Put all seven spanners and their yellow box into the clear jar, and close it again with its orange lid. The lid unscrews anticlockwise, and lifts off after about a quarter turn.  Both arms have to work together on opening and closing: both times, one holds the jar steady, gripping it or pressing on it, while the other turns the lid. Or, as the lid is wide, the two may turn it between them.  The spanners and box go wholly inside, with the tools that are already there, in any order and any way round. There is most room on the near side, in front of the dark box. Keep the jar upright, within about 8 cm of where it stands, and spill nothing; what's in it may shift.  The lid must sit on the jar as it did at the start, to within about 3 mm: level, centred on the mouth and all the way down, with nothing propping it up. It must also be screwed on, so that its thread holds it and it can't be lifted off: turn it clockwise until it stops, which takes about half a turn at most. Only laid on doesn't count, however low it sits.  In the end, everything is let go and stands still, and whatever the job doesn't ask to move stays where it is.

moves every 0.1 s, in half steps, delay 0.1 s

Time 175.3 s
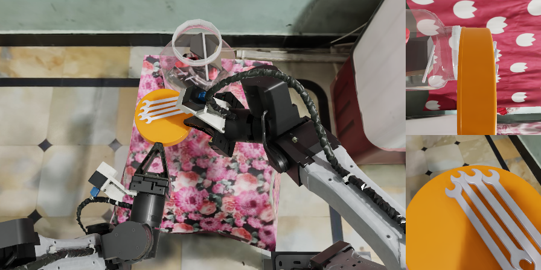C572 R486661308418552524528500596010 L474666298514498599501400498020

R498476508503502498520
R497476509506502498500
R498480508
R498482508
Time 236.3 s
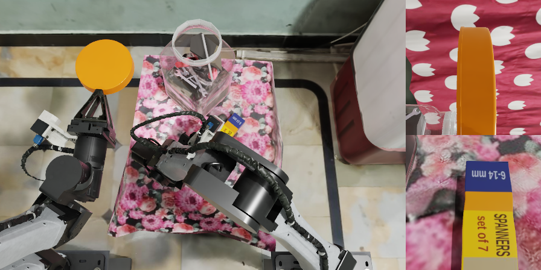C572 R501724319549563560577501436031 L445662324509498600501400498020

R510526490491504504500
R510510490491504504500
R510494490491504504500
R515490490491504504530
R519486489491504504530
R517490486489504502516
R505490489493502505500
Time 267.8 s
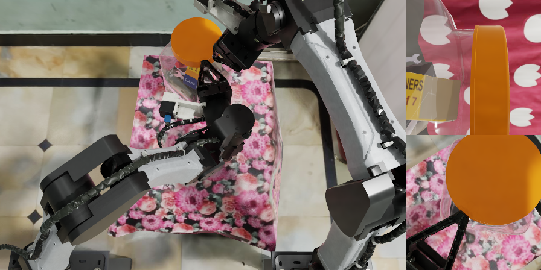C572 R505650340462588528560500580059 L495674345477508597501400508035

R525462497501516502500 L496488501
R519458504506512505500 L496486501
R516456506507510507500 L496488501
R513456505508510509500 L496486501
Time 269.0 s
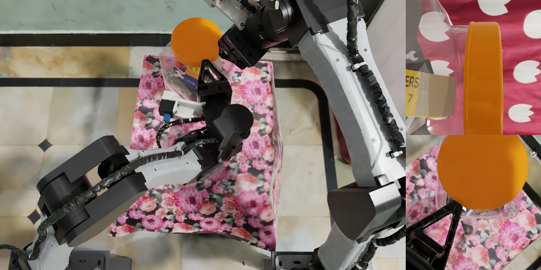C572 R508644339464587532566500575059 L496673344479508597501400508035

R498510501 L496498501
R498510501
R498510501
R499510503
R499510503
R498508501
R498508501
R499508503 L501500502
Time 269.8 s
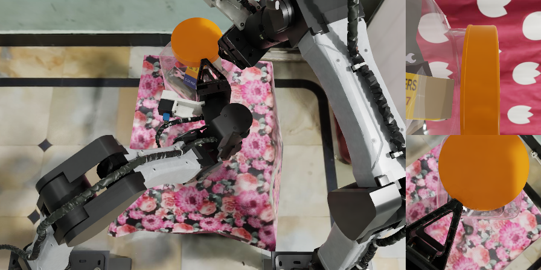C572 R508644339463587532566500576059 L495673345478508597501400508035

R499508503 L502500503
R499508503 L502500503
R499506503 L502500503
R498506501 L502500503
L502500503
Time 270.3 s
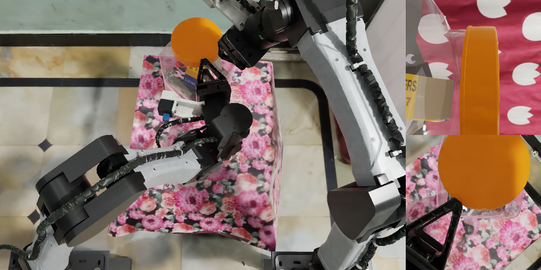C572 R508645339464588531566500576059 L495673345478508597501400508035

L502500503
L502500503
L502500503
L504500502
L504500502
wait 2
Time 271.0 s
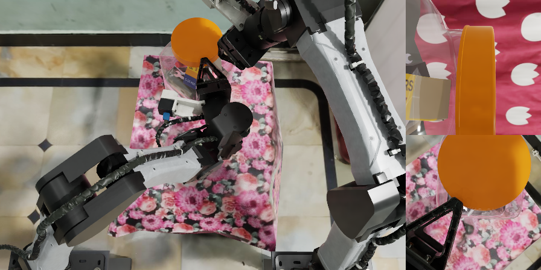C572 R508645339464588531566500576059 L495672345478507597500400507035

L500506500
L500506500
L500508500
L500510500
L500510500
L500510500
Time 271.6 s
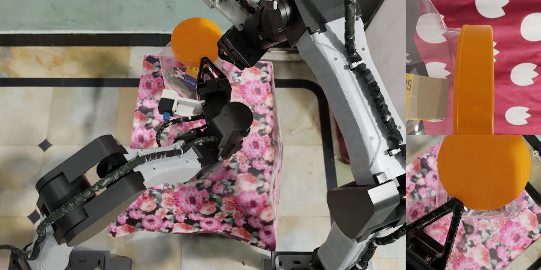C572 R508645339464588531566500576059 L495672345478507597500400507035

L500510500
L500510500
L500510500
L500510500
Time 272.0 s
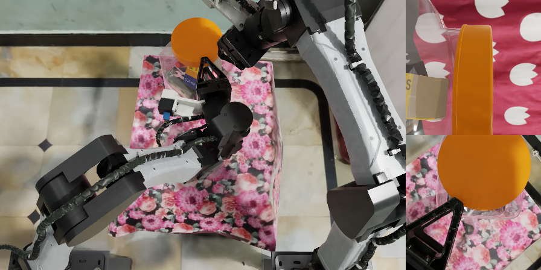C572 R508645339464588531566500576059 L495672345478507597500400507035

L500510500
L500508500
hold
hold
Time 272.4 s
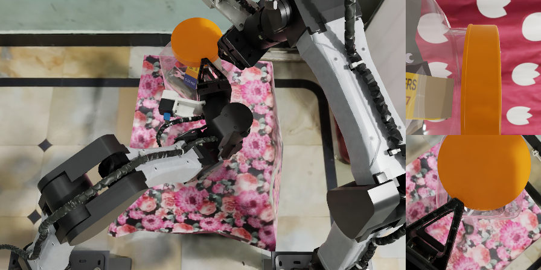C572 R508645339464588531566500576059 L495673345478507597500400508035

hold
hold
R498484521516476523500 L500500500500500500464
R495470542532450543500 L500500500500500500464
R525472568551436564500 L500504500497500502480
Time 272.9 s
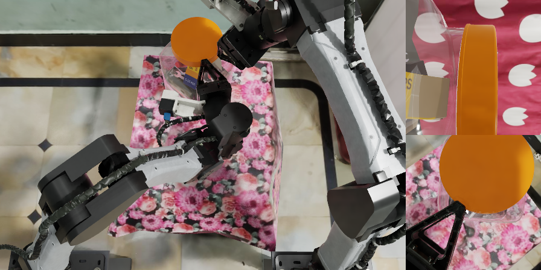C572 R508648341456585529560504580059 L495672345477507597499400507020

R548466584569428579500 L500506500497500502480
R539508570570430580500 L500506500497500502481
R516542555569432579500 L500506500
R478596532551442567500 L500506500
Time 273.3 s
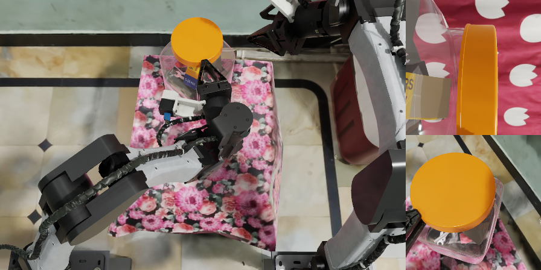C572 R521653353424556533540501592059 L495672345477507597499400507020

R455626516534450557500 L500504500
R450594508520468540500
R451552510513484525500
R452510509510490515500
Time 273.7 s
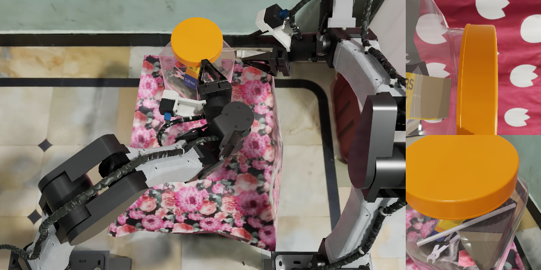C572 R517676355410537522525503597059 L495672345477507597499400507020

R453496506507492510500
R456502506501494509500
R459512504497496507500
R461518500493498505500
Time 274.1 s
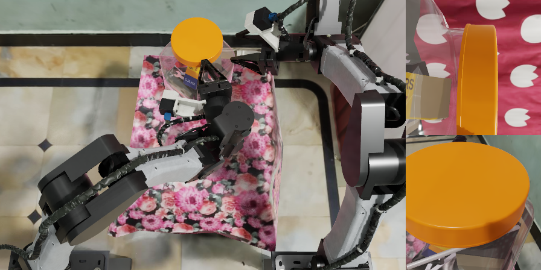C572 R510675356408533522522498598059 L495672345477507597499400507020

R464518498492498503500
R470516499494498502500 L497504499
R477516501494498502500
R483520500494498502500
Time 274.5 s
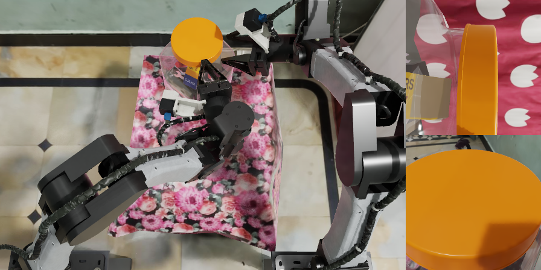C572 R506676356407532520521499598059 L495672345477507597499400507020

R487522499 L497504499
R490522500
R491526497
R492532496
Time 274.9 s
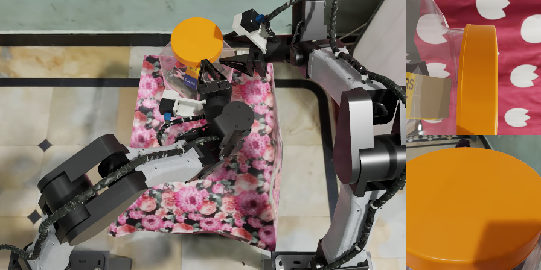C572 R505677357407532520521499598059 L495672345477507597499400507020

R492536496
R492536496
R494534495494498499500
R494526495
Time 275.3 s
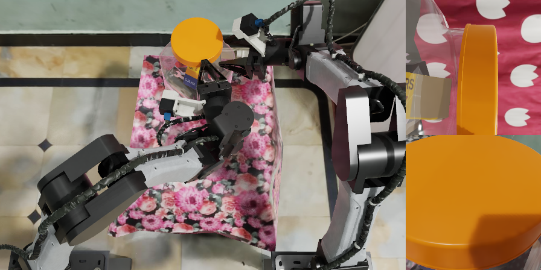C572 R505681356407532520521499598059 L495672345477507597499400507020

R494524495
R494524495
R494524495
R494524495494500499500
R494524495494500499500
R495522496494500499500
